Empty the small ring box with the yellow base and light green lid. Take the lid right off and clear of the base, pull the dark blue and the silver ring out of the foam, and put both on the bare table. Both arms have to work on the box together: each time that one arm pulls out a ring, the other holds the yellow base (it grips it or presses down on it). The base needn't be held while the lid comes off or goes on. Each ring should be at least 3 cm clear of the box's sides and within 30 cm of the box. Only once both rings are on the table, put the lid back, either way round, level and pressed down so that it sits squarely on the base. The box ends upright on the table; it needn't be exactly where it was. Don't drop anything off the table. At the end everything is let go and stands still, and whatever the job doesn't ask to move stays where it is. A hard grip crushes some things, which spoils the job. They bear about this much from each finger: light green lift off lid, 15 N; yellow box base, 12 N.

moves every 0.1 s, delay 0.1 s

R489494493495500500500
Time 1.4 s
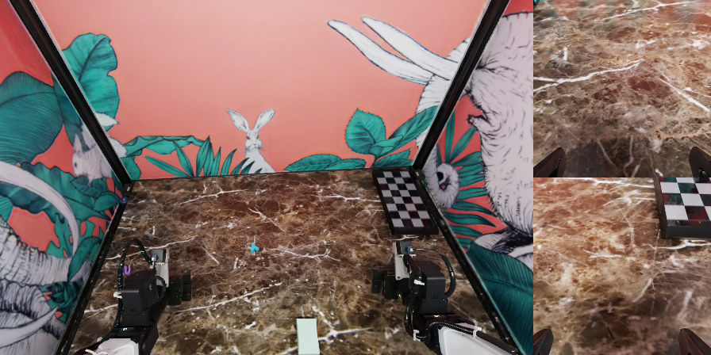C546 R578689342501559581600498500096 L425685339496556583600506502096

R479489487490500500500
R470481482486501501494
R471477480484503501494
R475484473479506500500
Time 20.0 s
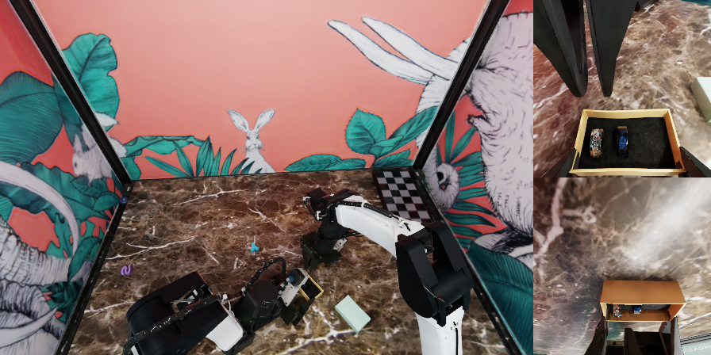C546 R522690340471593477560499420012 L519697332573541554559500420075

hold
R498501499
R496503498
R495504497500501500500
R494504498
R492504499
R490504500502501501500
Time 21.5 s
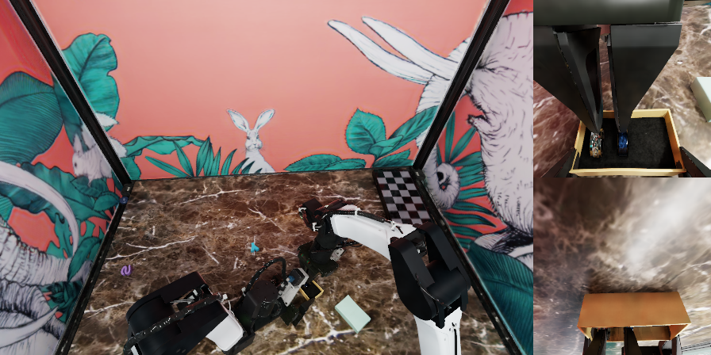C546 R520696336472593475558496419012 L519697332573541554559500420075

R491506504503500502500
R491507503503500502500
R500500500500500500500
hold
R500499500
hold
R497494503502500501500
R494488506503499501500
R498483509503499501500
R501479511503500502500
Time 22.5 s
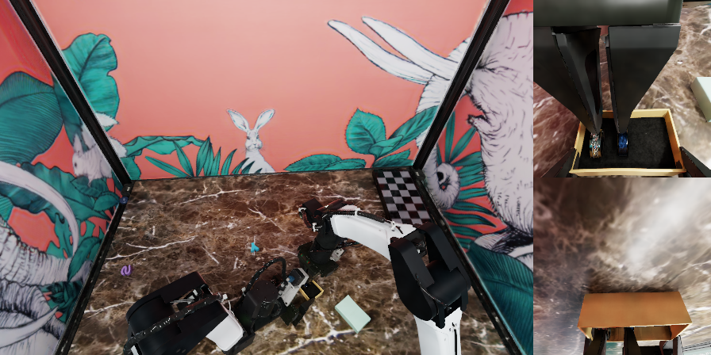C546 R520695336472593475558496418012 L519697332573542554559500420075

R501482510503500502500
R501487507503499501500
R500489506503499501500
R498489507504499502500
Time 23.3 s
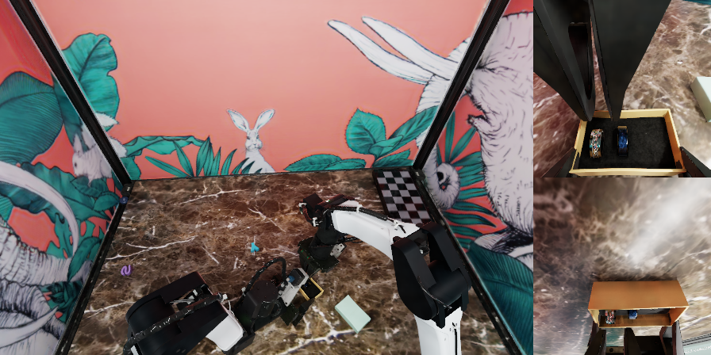C546 R520692337472593476558497419012 L519697332573542554559500420075

R500495502
R499495502
R500496502
R500498501
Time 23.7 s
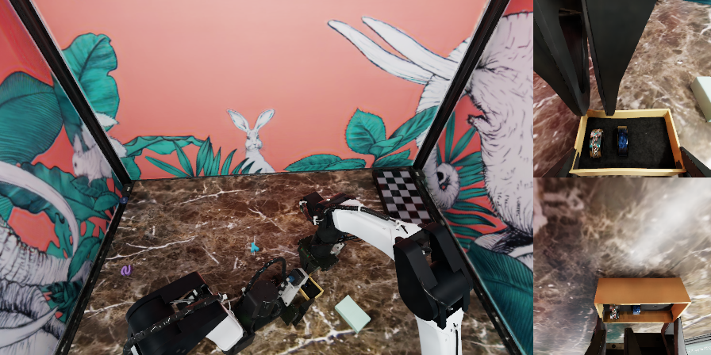C546 R520691338471593477558498419012 L519697332573542554559500420075

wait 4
R498503499
R497505498
R495508497
R495509497
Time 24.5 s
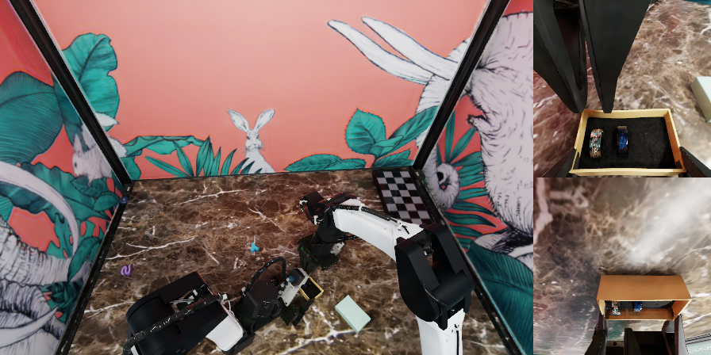C546 R520690338470593478558499419012 L519697332573542554559500420075

R496512496
R496514495
R495515494
R495514494
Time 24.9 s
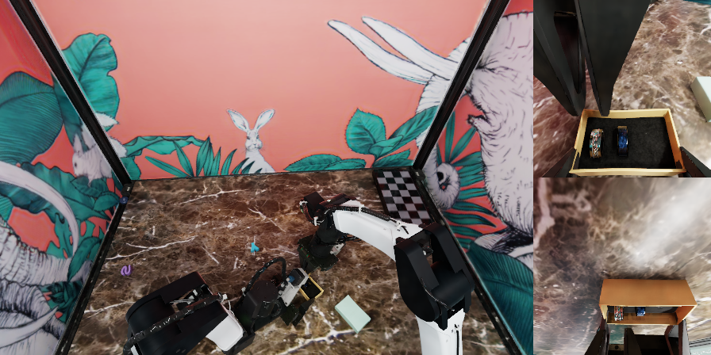C546 R519692338470593479558500418012 L519697332573542554559500420075

R495515494
R495516494
R495518494
R496518494
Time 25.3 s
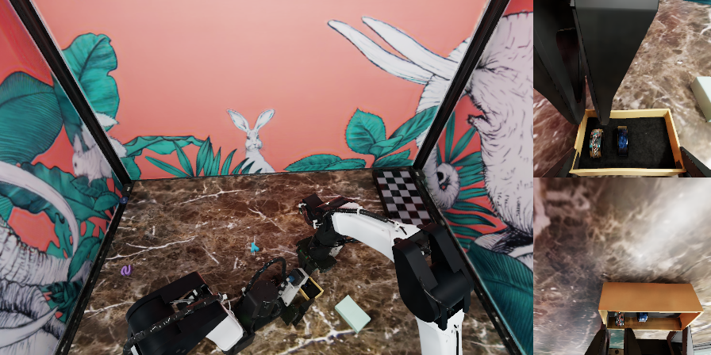C546 R519693338470593480558501418012 L519697332573542554559500420075

R496516494
R497515494
R498514494497500499500
R498514493497500499500
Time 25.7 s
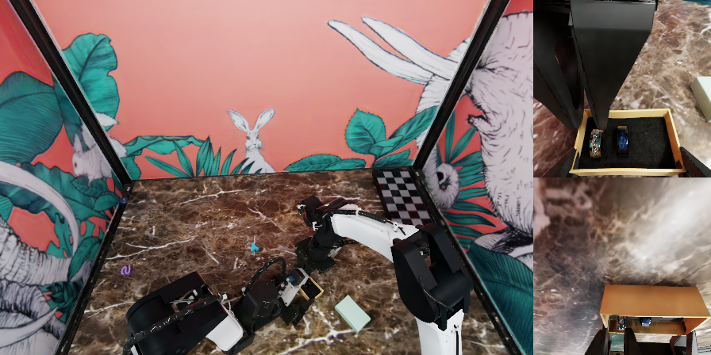C546 R518694338469593481558502418012 L519697332573542554559500420075

R499514493497500498500
R499514493497500498500
R499512494497500498500
R499510496
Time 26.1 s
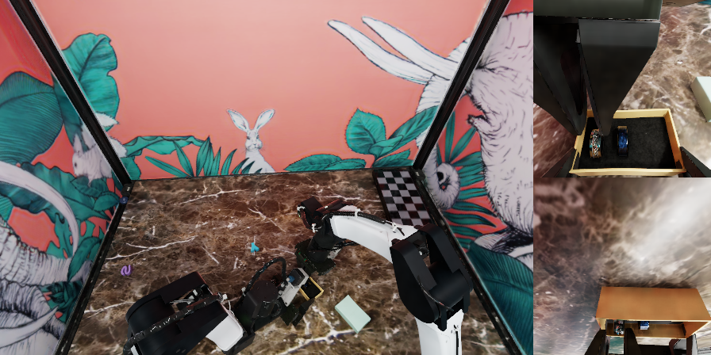C546 R518695337469593480558501419012 L519697332573542554559500420075

R500508498
R501505499
hold
hold
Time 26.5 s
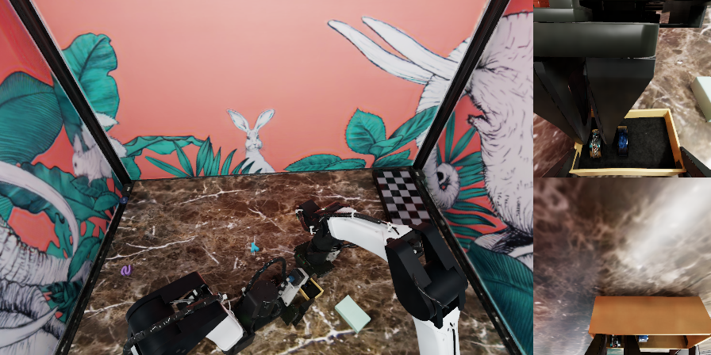C546 R517697337470593478558499418012 L519697332573542554559500420075

hold
R500500500500500500494
R500500499500500500494
hold
hold
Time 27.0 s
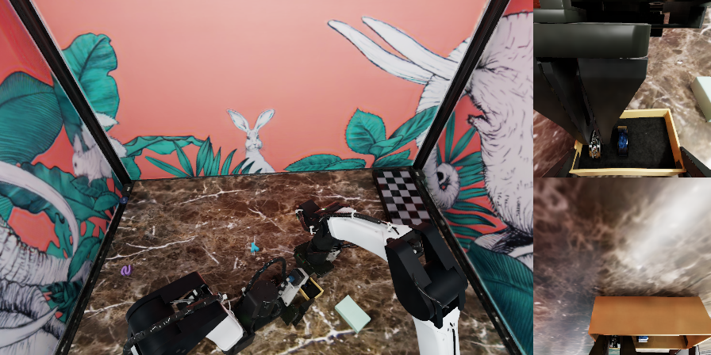C546 R517697337470593478558499418007 L519697332573542554559500420075

R500499500
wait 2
R502490501
R504481502
R514471504
R523461507501499498500
R536465504503498496500
R546470503506498494500
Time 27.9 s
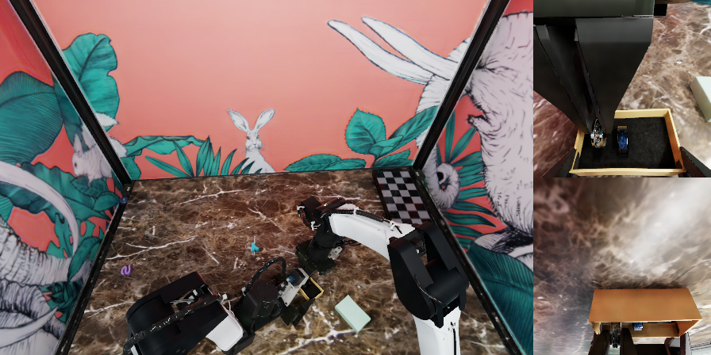C546 R520694337472593476557497418007 L519697331573542554559500419075

R551477500508497493500
R539484497506496494500
R538489498506496494500
R540491499507495493500
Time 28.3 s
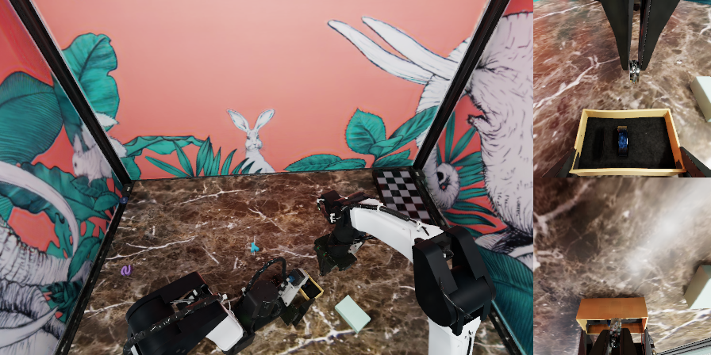C546 R533690338477595481557497418007 L519697331573542554559500419075

R545491499508496493500
R538488503509497494500
R527496506508496496500
R518504507508496497500
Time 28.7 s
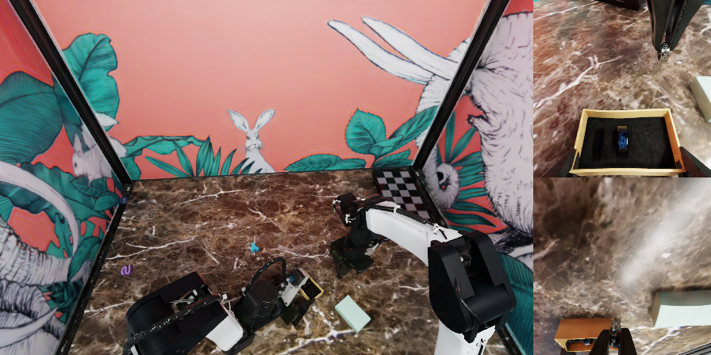C546 R545690337484597483557495418007 L519697331573542554559500419075

R515510507506496498500
R513509508506497499500
R511505511507498499500
R508505510506498500500
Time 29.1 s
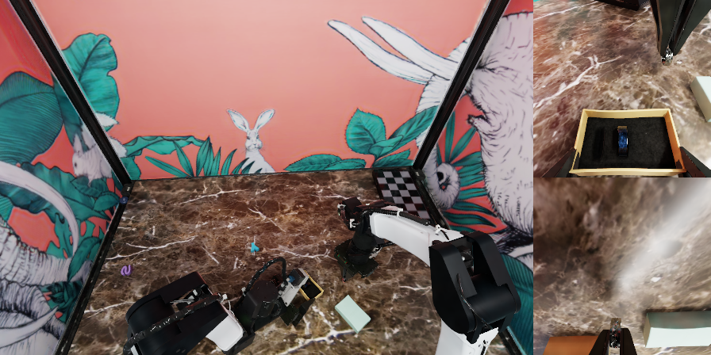C546 R548695336486598485559496419007 L519697331573542554559500419075

R506504509505498500500
R505504509504498500500
R505505508504499500500
R505507507
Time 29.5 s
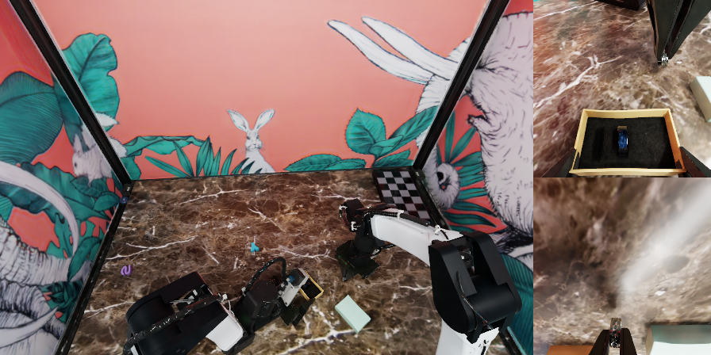C546 R549697337486598487559498419007 L519697331573542554559500419075

R506507505
R505504506
R505502506
R504500505
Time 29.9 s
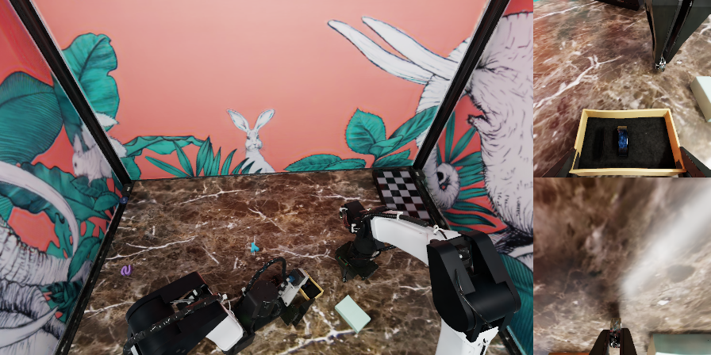C546 R549698338486598488559499419007 L519697331573542554559500419075

R505500504
R505500504
R505500504
R504500503
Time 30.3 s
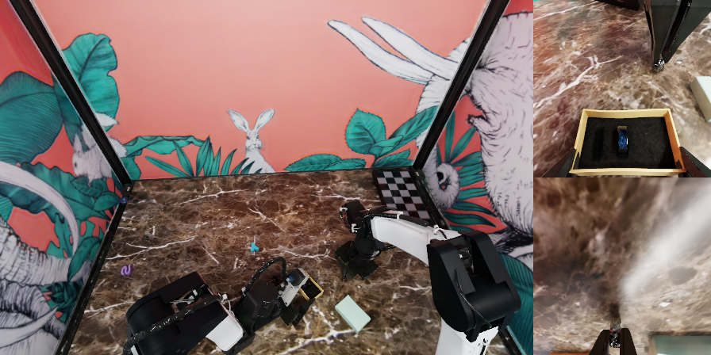C546 R550699338486598489559499419007 L519697331573542554559500419075

R502500503
R501500502
hold
hold
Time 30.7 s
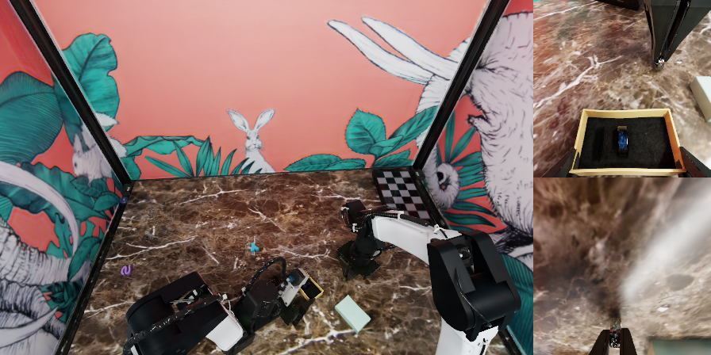C546 R550699339486598489560499420007 L519697331573542554559500419075

hold
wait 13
R499499501500500500513
R499499500500500500513
R499499500499500500509
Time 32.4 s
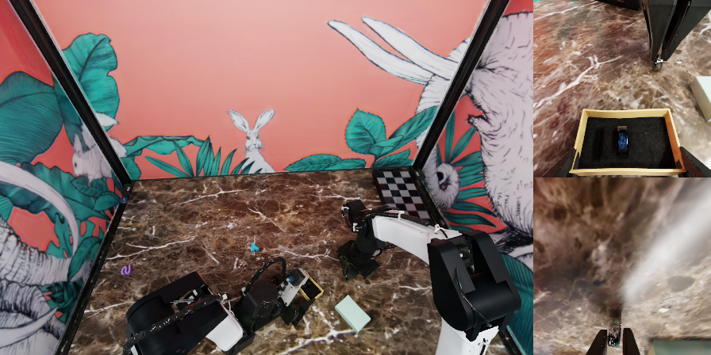C546 R550699339486598490560500420015 L519697331573542554559500419075

hold
hold
R500500496
R499489495
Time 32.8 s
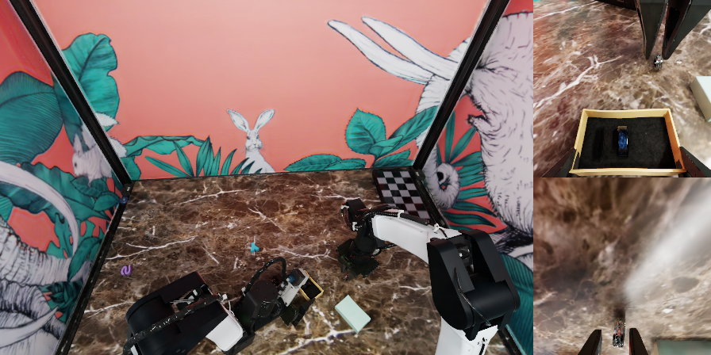C546 R550699340486599490560500420019 L519697331573542554559500419075

R497478495
R484472494498500502500
R471469493497500505500
R467473491497501506500
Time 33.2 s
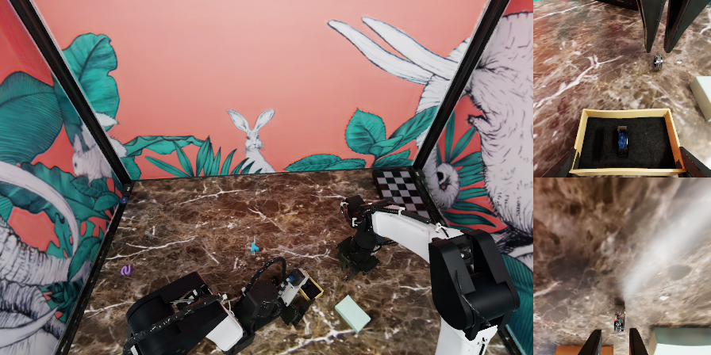C546 R549695340487598488560499420019 L519697331573542554559500419075

R460480490495502509500
R457488490493503510500
R453493491492504511500
R454501491491503511500
